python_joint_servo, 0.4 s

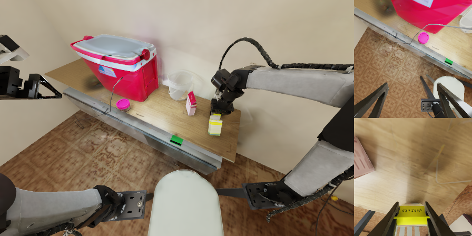R joints 24 113 91 -62 2 32, 364 -152 84, 10 1 -99, -14 -99 -2, 48. L joints 40 90 109 -87 18 36, 281 476 306, 48 0 -88, 0 -100 0, 93. Camera 38 92 511, 58 -5 -81, -5 -100 3
right.servo_j([0.426, 1.975, 1.584, -1.084, 0.032, 0.564])
right.gripper.move(0.048)
left.servo_j([0.700, 1.573, 1.911, -1.512, 0.317, 0.631])
left.gripper.move(0.093)

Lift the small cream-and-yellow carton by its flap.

right.servo_j([0.336, 1.932, 1.654, -1.376, -0.014, 0.242])
right.gripper.move(0.046)
